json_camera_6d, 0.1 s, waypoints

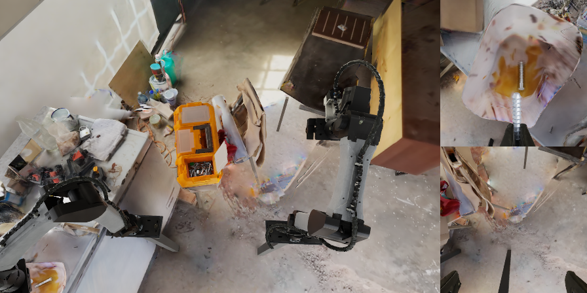R 334 -52 789, 4 -2 100, 100 3 -4, 93. L -604 423 743, -29 56 78, -45 -80 40, 7. Camera 1000, -1 -47 -88
{"right": {"position": [0.334, -0.052, 0.789], "rotation": [0.025, -0.999, -0.023, 0.999, 0.026, -0.039], "gripper": 0.093}, "left": {"position": [-0.604, 0.423, 0.743], "rotation": [-0.844, 0.241, -0.479, -0.454, -0.796, 0.400], "gripper": 0.007}}

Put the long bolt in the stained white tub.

{"right": {"position": [0.334, -0.052, 0.789], "rotation": [0.025, -0.999, -0.023, 0.999, 0.026, -0.039], "gripper": 0.093}, "left": {"position": [-0.615, 0.478, 0.814], "rotation": [-0.858, 0.227, -0.461, -0.436, -0.796, 0.420], "gripper": 0.002}}
